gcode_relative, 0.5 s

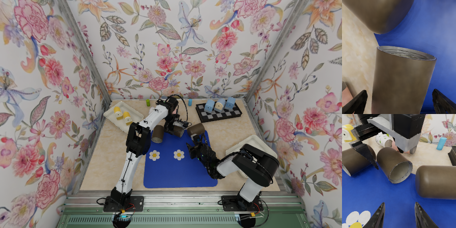R 314 -60 71, 84 45 -30, 47 -88 0, 40. L 432 37 61, 6 -26 -96, -93 33 -14, 91. Camera -130 53 883, 64 1 -77, 0 -100 -1

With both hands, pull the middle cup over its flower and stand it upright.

T1 G91 G1 X0.0 Y0.0 Z0.0 A0.0 B0.0 C0.0 S39.5
T2 G91 G1 X1.3 Y1.1 Z24.5 A-0.6 B7.0 C49.1 S92.0
